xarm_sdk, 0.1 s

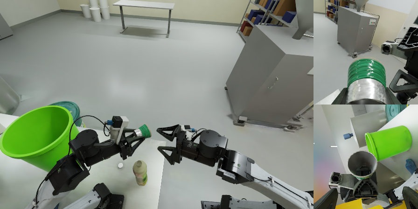R 150 41 426, 36 91 -19, -27 -9 -96, 91. L 165 124 423, 58 -80 -13, -76 -59 26, 46. Camera -105 51 884, 69 3 -72, 7 -100 3
right.set_servo_cartesian([149.7, 41.3, 426.2, -101.3, 12.5, -24.3])
right.set_gripper_position(841)
left.set_servo_cartesian([165.1, 123.7, 422.9, 116.7, -73.4, 10.3])
left.set_gripper_position(426)

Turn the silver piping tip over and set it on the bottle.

right.set_servo_cartesian([149.0, 41.9, 432.8, -99.8, 12.5, -23.9])
right.set_gripper_position(848)
left.set_servo_cartesian([158.7, 120.1, 427.8, 114.4, -74.2, 10.5])
left.set_gripper_position(18)
